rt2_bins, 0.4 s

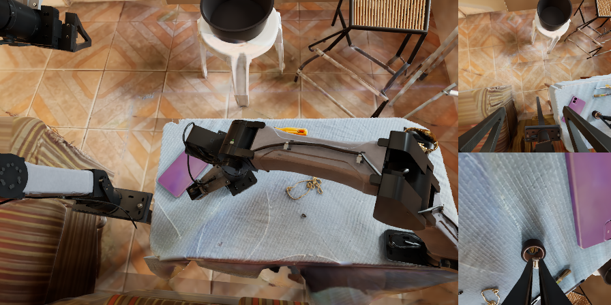R 100 79 45, 4 13 -99, 77 63 11, 10. L 276 436 304, 47 -3 -88, -4 -100 1, 92. Camera -84 -1 715, 35 14 -93, 16 -98 -9

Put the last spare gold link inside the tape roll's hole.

0 128 127 121 125 129 128 255 128 128 128 128 128 128 0
